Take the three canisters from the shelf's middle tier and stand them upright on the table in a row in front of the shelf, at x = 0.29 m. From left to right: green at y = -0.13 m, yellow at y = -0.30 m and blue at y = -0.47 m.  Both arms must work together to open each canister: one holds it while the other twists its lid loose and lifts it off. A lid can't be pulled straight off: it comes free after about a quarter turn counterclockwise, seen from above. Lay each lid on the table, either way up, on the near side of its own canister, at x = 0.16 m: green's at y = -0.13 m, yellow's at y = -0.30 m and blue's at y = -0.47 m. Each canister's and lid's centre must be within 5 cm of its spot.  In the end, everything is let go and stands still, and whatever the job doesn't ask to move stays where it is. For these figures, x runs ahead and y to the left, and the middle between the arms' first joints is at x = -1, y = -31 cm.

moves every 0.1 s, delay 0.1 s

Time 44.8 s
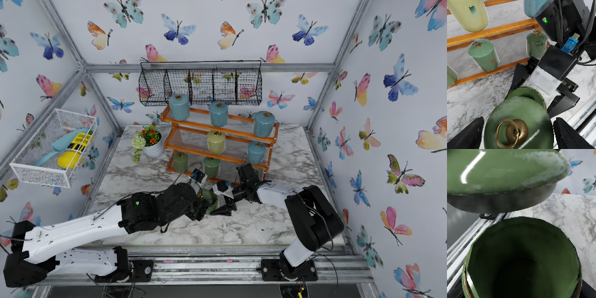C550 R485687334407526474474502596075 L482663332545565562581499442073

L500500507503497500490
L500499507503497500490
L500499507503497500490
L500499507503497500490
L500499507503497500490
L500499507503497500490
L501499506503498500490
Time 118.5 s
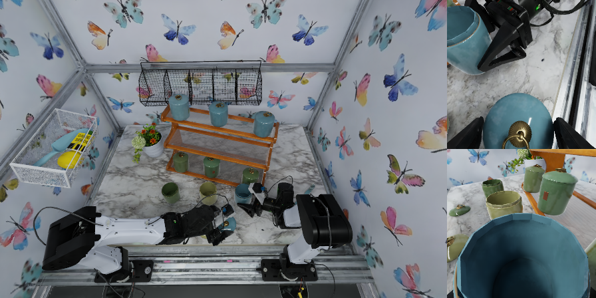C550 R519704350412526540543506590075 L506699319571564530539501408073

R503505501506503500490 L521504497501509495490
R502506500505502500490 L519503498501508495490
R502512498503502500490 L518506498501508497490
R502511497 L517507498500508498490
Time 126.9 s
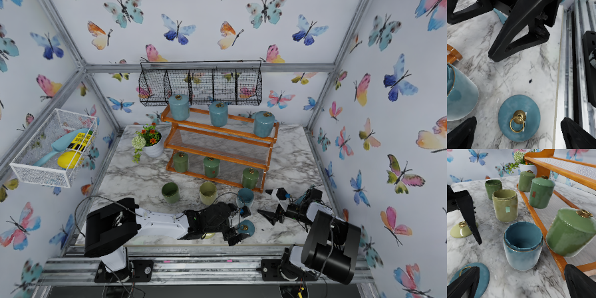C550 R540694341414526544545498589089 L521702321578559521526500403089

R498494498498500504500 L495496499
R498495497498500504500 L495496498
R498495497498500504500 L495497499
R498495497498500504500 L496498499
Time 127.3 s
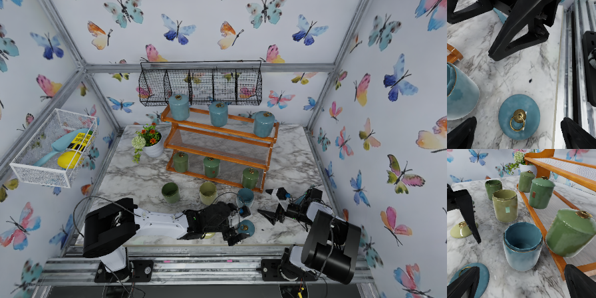C550 R540694342414526544545498589089 L521702321578559521526500403089

R498495497498500504500 L496499499
R498495497497500504500 L496499499
R498495496497500504500 L496498499
R498495496497500504500 L496498499
R498495496497500504500 L496498499
R498495496497500504500 L496498499
R498495496497500504500 L496498499
R498496497498500503500 L497499499
R499496498 L497501499
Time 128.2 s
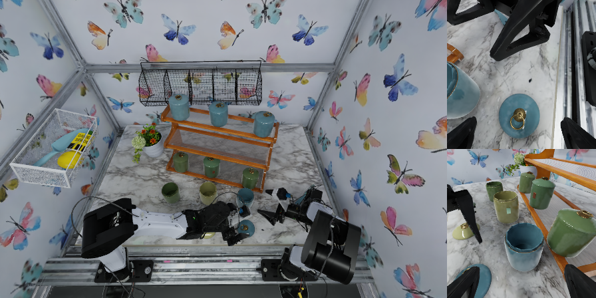C550 R539693341414525544546501589089 L521700320578559521526500403089

R499497500 L498503500
R500497500 L498503500
R500498500 L498503500
R500498500 L499502500
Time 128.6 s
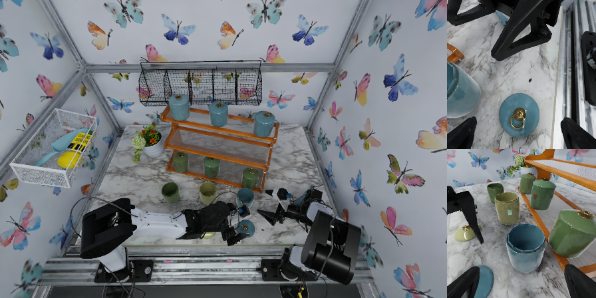C550 R539693341413524544546501589089 L520701320578559521526500403089

R500498501 L499502500
L499502499
L499502499
R500498501 L499502499
L499502500
L499502500
L499502500
L499502499
L499502499
L499502500
hold
L499502500
L499502499
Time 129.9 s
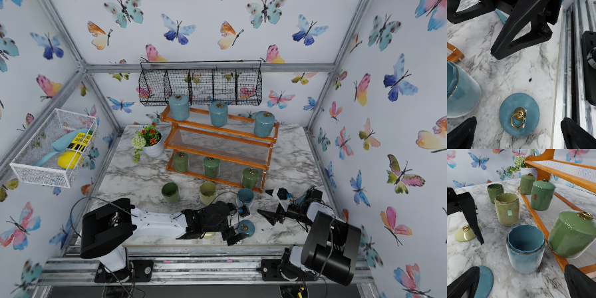C550 R539693341413524544546501589089 L520701320577560521526500403089

L499502500
L499502500
L499502500
hold
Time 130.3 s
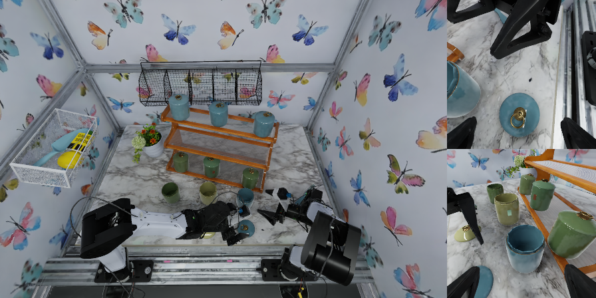C550 R539693341414524544546501589089 L520701320577560521526500403089

L499502499
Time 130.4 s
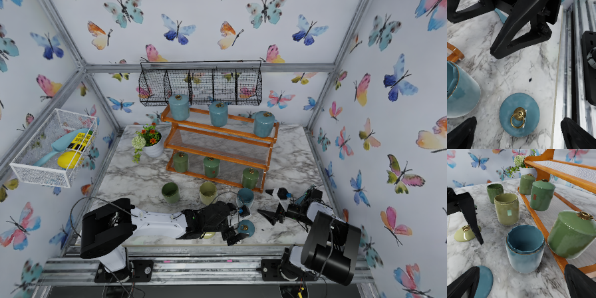C550 R539693341414524544546501589089 L520701320577560521526500403089

done
